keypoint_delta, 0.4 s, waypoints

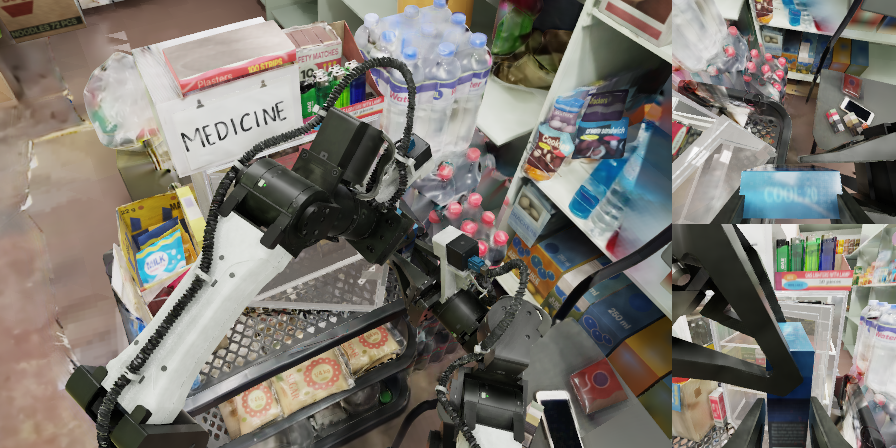R 98 561 417, -61 -12 78, 79 -1 61, 31. L 81 522 431, 56 70 44, 62 0 -78, 51. Camera 855, 1 77 64, 100 -1 0

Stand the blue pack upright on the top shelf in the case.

R500499500506500504491500493 L500500500497500503503500496
